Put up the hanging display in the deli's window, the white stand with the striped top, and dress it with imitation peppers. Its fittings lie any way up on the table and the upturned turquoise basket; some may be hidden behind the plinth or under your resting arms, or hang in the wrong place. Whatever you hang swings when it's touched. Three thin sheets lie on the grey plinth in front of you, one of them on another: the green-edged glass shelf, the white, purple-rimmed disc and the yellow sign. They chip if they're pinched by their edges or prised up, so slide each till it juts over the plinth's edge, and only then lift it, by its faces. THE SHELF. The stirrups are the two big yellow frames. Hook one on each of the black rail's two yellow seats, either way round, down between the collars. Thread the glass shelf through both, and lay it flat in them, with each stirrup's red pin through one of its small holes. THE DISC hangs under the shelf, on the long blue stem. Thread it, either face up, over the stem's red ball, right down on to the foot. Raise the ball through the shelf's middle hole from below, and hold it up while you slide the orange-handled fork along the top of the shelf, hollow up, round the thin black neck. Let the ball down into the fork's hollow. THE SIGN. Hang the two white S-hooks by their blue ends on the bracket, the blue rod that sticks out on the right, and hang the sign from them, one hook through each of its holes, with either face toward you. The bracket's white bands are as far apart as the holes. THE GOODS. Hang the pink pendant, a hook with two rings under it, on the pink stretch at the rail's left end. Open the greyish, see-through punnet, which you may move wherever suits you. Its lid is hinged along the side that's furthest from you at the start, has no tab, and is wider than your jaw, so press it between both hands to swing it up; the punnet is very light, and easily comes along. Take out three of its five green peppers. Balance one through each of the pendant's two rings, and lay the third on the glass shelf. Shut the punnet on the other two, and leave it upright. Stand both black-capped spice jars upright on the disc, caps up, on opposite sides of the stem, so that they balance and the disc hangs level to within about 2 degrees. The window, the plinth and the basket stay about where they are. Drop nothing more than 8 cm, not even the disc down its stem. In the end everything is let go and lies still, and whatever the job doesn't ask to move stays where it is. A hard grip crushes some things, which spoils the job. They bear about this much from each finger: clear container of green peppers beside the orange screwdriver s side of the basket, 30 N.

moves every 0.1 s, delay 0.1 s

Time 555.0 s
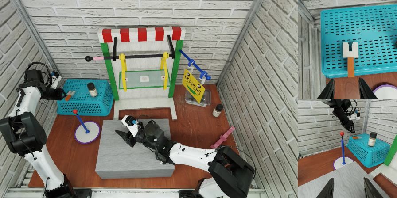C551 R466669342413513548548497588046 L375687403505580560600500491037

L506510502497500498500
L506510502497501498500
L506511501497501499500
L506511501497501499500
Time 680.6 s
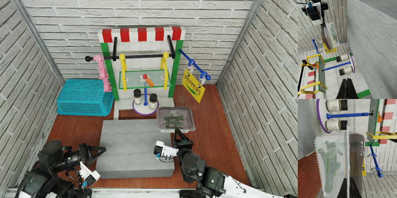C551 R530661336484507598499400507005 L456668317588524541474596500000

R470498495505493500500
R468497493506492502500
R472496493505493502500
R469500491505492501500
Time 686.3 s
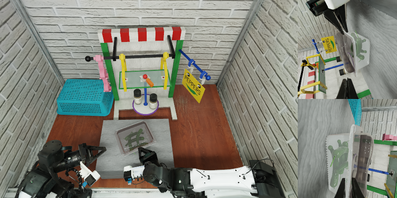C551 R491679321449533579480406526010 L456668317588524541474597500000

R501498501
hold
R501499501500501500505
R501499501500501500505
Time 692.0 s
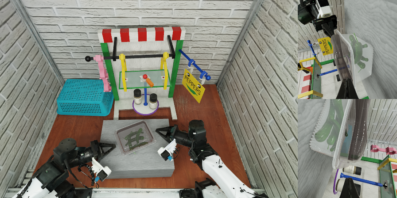C551 R509675342412522541475403499000 L465673322588524541474596499000

R495497500505493501500
R496496498504494501500
R498497497504495501500
R498499497503496501500
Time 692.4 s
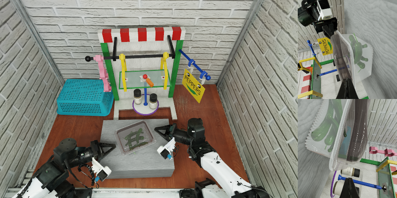C551 R508675343410520539476403496000 L465674323588525541473596499000

R499500497502496500500
R499501497502497500500
R499502497
R500501498
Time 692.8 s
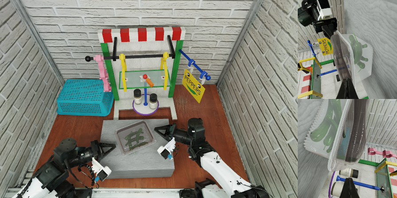C551 R508674343409520537477403494000 L465674323588525541473596499000

R500502499
R500503499
R500503499
R500502499
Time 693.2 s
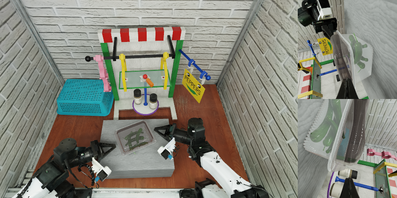C551 R507674343409519537477403492000 L465674323588525541473596499000

R500502499
R495502497 L503500501
R490502494 L507500503
R489502493 L510500504
R490502494 L511497506
R494500497498503501500 L509494507502498498500
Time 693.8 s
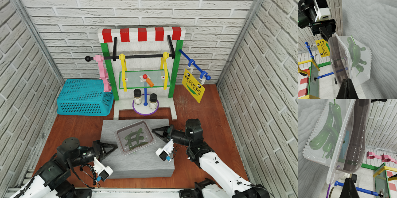C551 R504674341408519535476403491000 L468676323588527539472596497000

R495500499498503501500 L507491508503498498500
R496500498498503501500 L506490507503498498500
R494500494 L506490506503498498500
R493500491497499501500 L506490505502498498500
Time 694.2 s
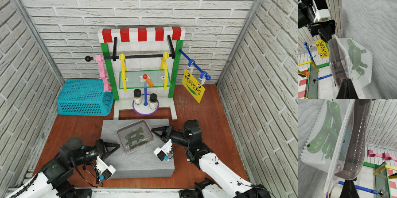C551 R504674342410520540475403492000 L469676324588527539472596498000

R493500489497496501500 L506489505502499498500
R492501488497495502500 L505489505
R491501487497494502500 L504489504
R491501480496493502500 L503489500
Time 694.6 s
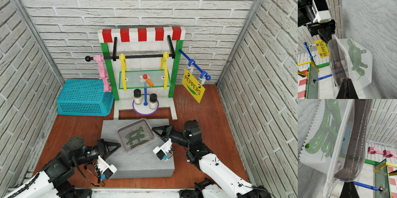C551 R504674343411519542475403492000 L471675325588526540472596498000

R494502477496494501500 L501490497
R496502474497495501500 L500491494
R496503472496495501500 L499492493
R495505472495495500500 L499493493
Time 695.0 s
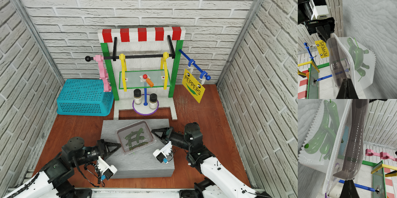C551 R504673339411518542476403491000 L471675324588527540472596498000

R495507472495495500500 L499493493
R495508473495495500500 L499493493
R495509473494495500500 L499492493502499497500
R495509473494495499500 L500492494502499497500
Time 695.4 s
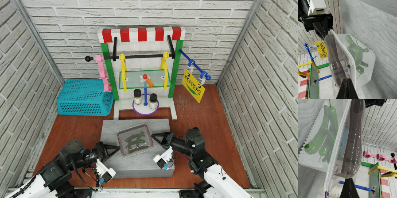C551 R504672333411517542477403490000 L470675321588528540471596498000

R495509473494495499500 L500492494502499497500
R495510473494495499500 L501492493502500497500
R495511472494495499500 L501491492502500497500
R495511472494495499500 L501492492501500497500
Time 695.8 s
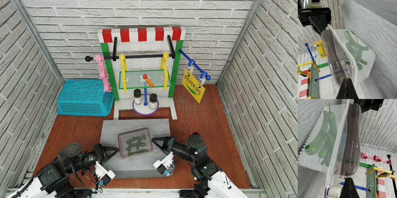C551 R504670328411515542478403488000 L469675319587528541471596498000

R495513473493495498500 L502492491501501497500
R495513474493495498500 L502492491501502496500
R496514475492495498500 L503492490501502496500
R496515479492496497500 L504492491501503496500
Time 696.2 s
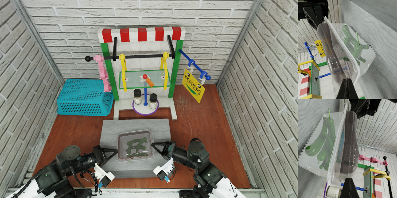C551 R504670322410514542479403487000 L468675318586528543470595498000

R497513486489497498500 L505490492498503495500
R497511491486497499500 L505487493495503494500
R497507493483497500500 L506484493491502492500
R496502493482498501500 L506481493488502491500
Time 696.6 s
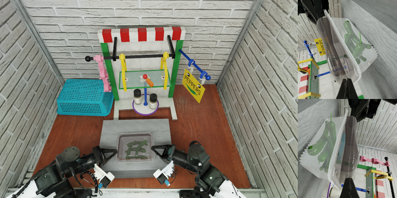C551 R504671319410516541480402492000 L467675317585528545472596494000

R496495494480498503500 L506478494486502490500
R496491495479498505500 L506474494484501489500
R496492495483498504500 L507475493488503490500
R496493495489497503500 L508478492493504491500
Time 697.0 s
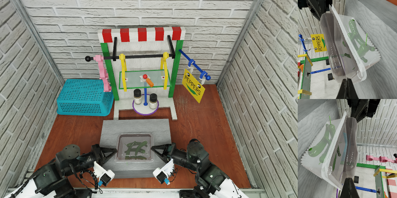C551 R504671319411521540481402509000 L467674318584530545476595480000

R497495494493497502500 L508481492497506493500
R497496495495497502500 L508482492499506493500
R497495495497497502500 L508482491500507494500
R497494496498497502500 L508481491501507494500
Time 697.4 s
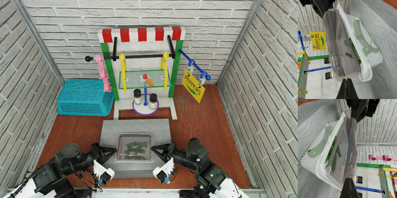C551 R504671318410522539482403515000 L467674318584531544479594475000

R497494496498497502500 L507482492502506494500
R497495496499497502500 L507484493502506494500
R497496496500497502500 L507485493502506495500
R497496496500497501500 L507485493502506495500
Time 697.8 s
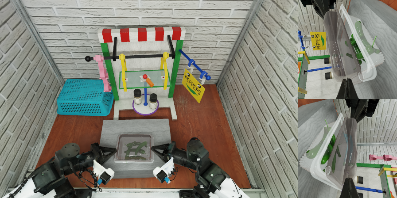C551 R504670318410522538483403516000 L467673318584531544479594474000

R497496497 L507485493503506495500
R497496497 L507485493503506495500
R497496497501497501500 L507484493503506495500
R497496496501497501500 L507484493503506495500
R497496496501497501500 L507484493503506495500
R497496496 L507484493503506495500
R497496496501497502500 L507484493503506495500
R497493497496498503500 L507482494499505493500
R497490498492499504500 L507479495495504492500
R497486500486500505500 L507475496489502490500
R497484501482501506500 L507473498485501488500
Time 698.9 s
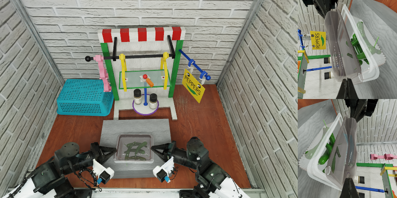C551 R504670319410523538484404521000 L467672318584531544481593470000

R496483502479501507500 L507473499481500487500
R496484501477501508500 L507475499479500487500
R496484502476501508500 L507477499478500487500
R496484502475501508500 L507478499478500487500
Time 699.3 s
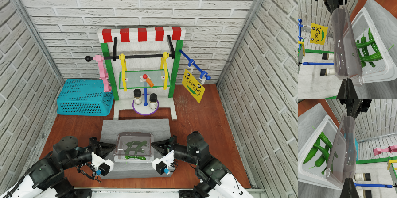C551 R504665321411526538492410544000 L466667321584532543493586449000

R495484503475501509500 L507479500477500487500
R495485503475501509500 L507479501477500487500
R495486503475501509500 L507481502477500488500
R495485503475501509500 L507481501477500488500
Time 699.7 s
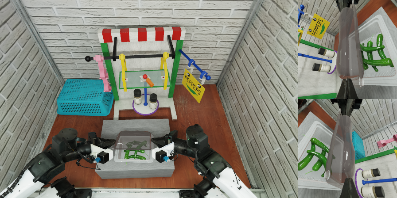C551 R504662325412530536501424565000 L466663324584534542506572431000

R494484504475501509500 L507482502477500488500
R494485504476501509500 L506483502477500488500
R494485505476501509500 L506485502477500488500
R494486505476501509500 L507485502477500488500
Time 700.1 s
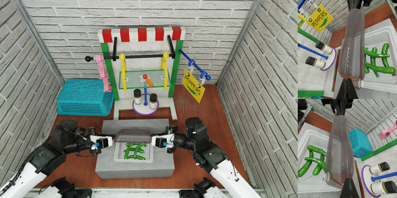C551 R503660328412533535509440580000 L466660328584535541516556419000

R494485506476501509500 L507486503477499489500
R494486506476501509500 L506487503476499489500
R493486505477501509500 L506489504476499489500
R493488505477501509500 L506490504476499489500
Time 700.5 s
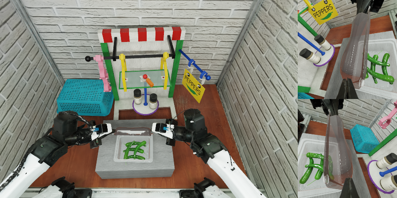C551 R503659333413537532518463591000 L466659332584538539527534410000

R493488504476501509500 L507492504476499490500
R492489505476501509500 L506493503476499490500
R492490506476501509500 L506495504476499490500
R492491505477501509500 L506496504476499490500
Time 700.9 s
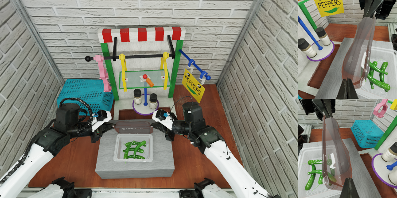C551 R503658338413539529527488596000 L466658337584540537536510407000

R492493505477501508500 L506498504475498491500
R492494505477502508500 L506499504475498491500
R492495506477502508500 L505501504475498491500
R492496506477502508500 L505502503475498491500
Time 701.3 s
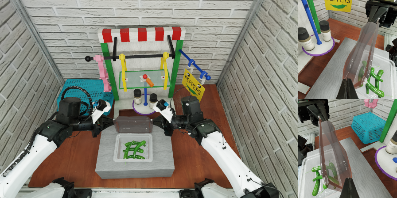C551 R503659343413542526535515593000 L466658343584542534544483412000

R492497506476502508500 L505504503475497492500
R493498506476503507500 L505505502474497492500
R493500505476503507500 L505506502474497492500
R493501504477503507500 L505508502474497493500
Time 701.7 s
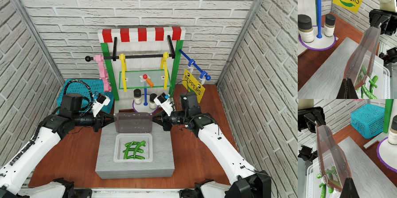C551 R502660347413543523540536584000 L466660346584543532549463421000

R493502504477503507500 L505509501474497493500
R493503504476504506500 L505510501473496493500
R493504504476504506500 L504511500473496494500
R494504504476504505500 L504511500473496494500
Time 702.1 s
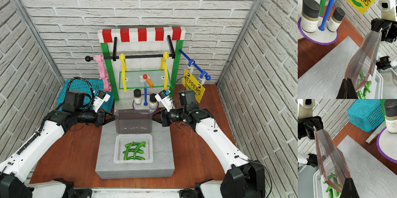C551 R502663351413545519545559567000 L466663350585546528552440439000

R495505504477504505500 L503511499474495494500
R496505504477505505500 L502511499474495494500
R498506504478505505500 L501512499474495494500
R499507504477506504500 L500513500474494495500
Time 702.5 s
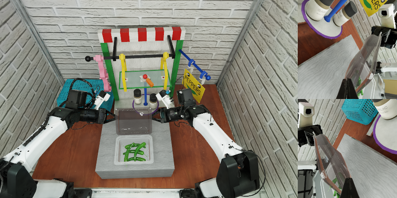C551 R501666353412546514547573549000 L466667351585547523553427457000

R502505504484504503500 L496510500481496496500
R506503504491502502500 L492508499488498498500
R510500503502500502500 L488504498499500499500
R513499503508500501500 L486503497505500501500
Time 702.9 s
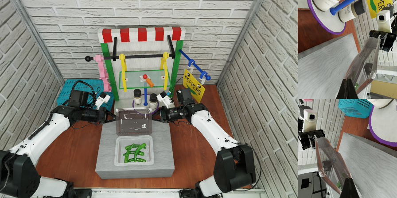C551 R501669354411545509545582534000 L466669352587546518550418472000

R515500504512501500500 L485504497508500502500
R512502502512501499500 L488506495508500503500
R512500501514500498500 L488506494509500503500
R512498501516500498500 L487506495510500504500
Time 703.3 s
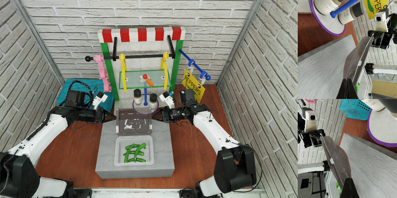C551 R504669354410542511543582537000 L463669352587544521549419468000

R514499502517501499500 L485506496512499504500
R514500502516501499500 L486506497511499504500
R510500502513501498500 L489506497508499503500
R507499503510500498500 L492506498506500503500
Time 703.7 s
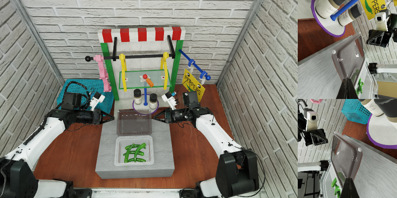C551 R507668354410540516543578546000 L460668352587543525549423460000

R505500502508500498500 L494507497503500503500
R506500501506501497500 L494508496502499503500
R506501501506501497500 L494508496501499503500
R506501502505502497500 L494508496501499503500
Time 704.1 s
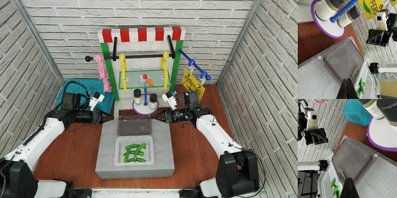C551 R507668354409539516542577549000 L460669352587542525549424458000

R505501501504502497500 L495506497501499503500
R504502501503502498500 L496505498
R503503502 L497504499
R502503502 L498504500
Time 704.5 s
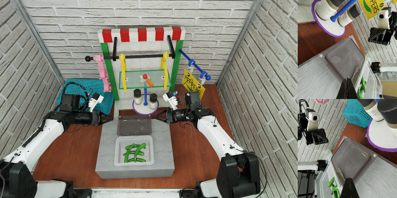C551 R508668354410540518543574551000 L459669351587542526550425456000

R501502502 L499504500
L499502500
hold
hold
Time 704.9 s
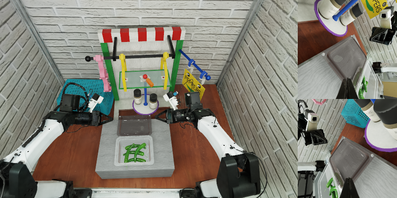C551 R508668355411540519544574551000 L459670351586544527551425458000

hold
hold
L508499487497499505515
L516499475495499510515
L519498469494498512512
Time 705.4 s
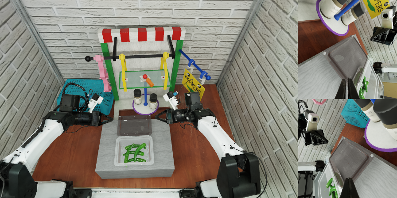C551 R508668355411540519544573551000 L459670350584546527554426459008

L521498465492497514511
L518500467490495517511
L515500471490494516506
L515498472491493517500
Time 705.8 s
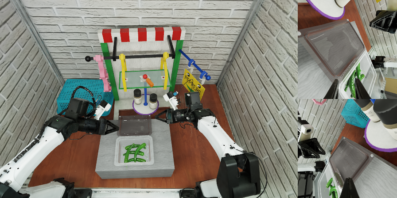C551 R508668355411540519544573551000 L467670337578559521562432461025

L514499471492491519500
L512500476493492516500
L511502476493491517500
L510505478493490517500
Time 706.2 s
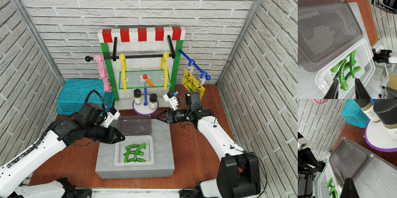C551 R508668355411540519544573551000 L473670325565574517575442467025

L511504479494491517500
L511507484495492515500
L508509490496491513500
L506509493497492511500
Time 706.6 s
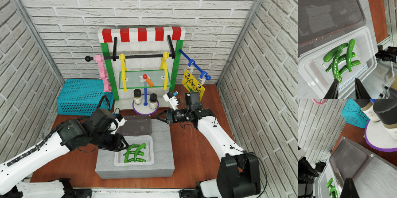C551 R508668355411540519544574551000 L477671317554583515582451471025

L506506494498493508500
L507503496498494506500
L507502497499495505500
L508501497499496505500
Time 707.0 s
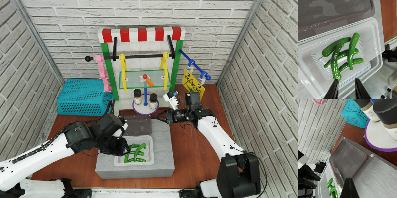C551 R508668355411540519544574551000 L478674314546588514587458476025

L508501497499496504500
L508501497499497504500
L506501498499497503500
L505500500500497503500
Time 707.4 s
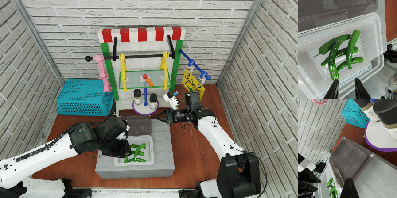C551 R508668355411540519544574551000 L479675312543589514589460477025

L504498501500498502500
L504498502
L504498502
L504498502
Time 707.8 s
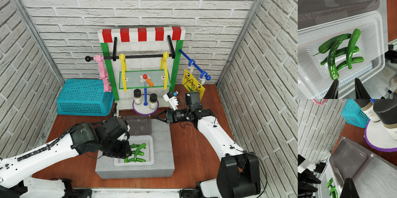C551 R508668355411540519544574551000 L480675312542590514590462478025

L504498501
L502499501
hold
hold
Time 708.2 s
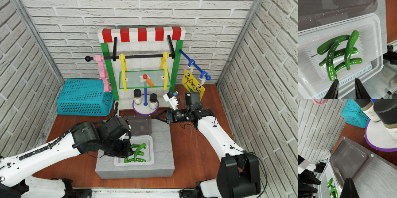C551 R508668355410540519544574551000 L481675312541590514590462479025

hold
L504507501500501499500
L508514501500502499500
L510519502
L511525502
L511524501
